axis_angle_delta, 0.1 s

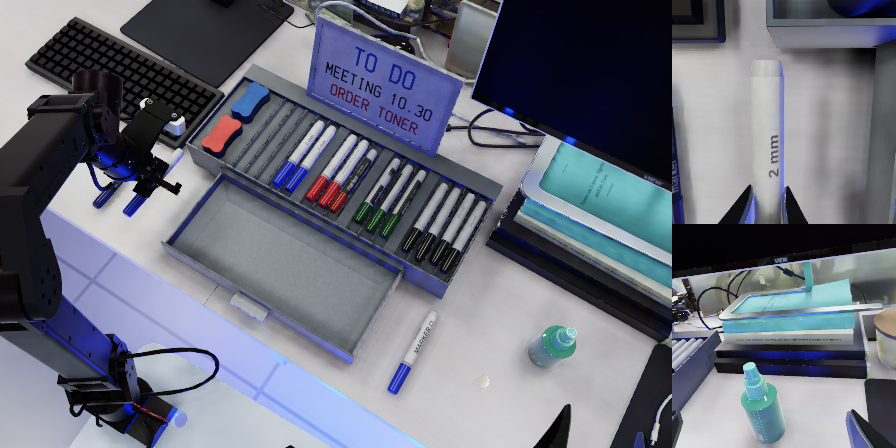R 241 -256 164, 98 19 -8, 18 -97 -17, 88. L 292 451 67, 26 -1 -97, -5 -100 -1, 14. Camera 25 -26 867, 38 21 -90, 48 -88 0

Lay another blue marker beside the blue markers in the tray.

right position: 0.0 0.0 0.0; rotation: 0.40 -0.92 0.00 0.1
left position: 1.0 -1.5 4.1; rotation: -0.86 0.50 -0.07 0.5; gripper: 0.2
